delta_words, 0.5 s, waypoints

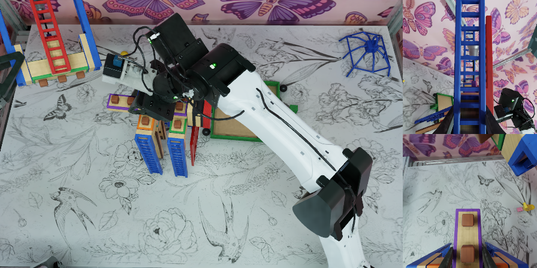R -132 611 334, -70 70 8, 12 0 99, 31. L -316 500 355, 62 -1 79, 39 -87 -32, 31. Camera 866, 0 92 40, 100 0 0

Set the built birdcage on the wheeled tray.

R right 18 up 21 near 18 tipnear 1 cw 13 close 31 L right 4 down 1 near 1 tipnear 1 cw 1 tipright 1 close 10
